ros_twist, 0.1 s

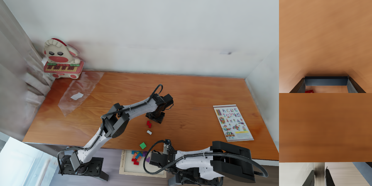R 71 -147 -27, 25 -1 -97, -1 -100 1, 14. L 309 -79 14, 7 -3 -100, -41 -91 0, 59. Camera -102 -1 906, 57 3 -82, 7 -100 1

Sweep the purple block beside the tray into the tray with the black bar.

right_twist: {linear: {x: 0.000, y: 0.000, z: 0.000}, angular: {x: 0.00, y: 0.00, z: 0.00}}
right_gripper: {position: 0.000}
left_twist: {linear: {x: -0.090, y: 0.037, z: 0.039}, angular: {x: -0.02, y: -0.01, z: 0.01}}
left_gripper: {position: 0.045}
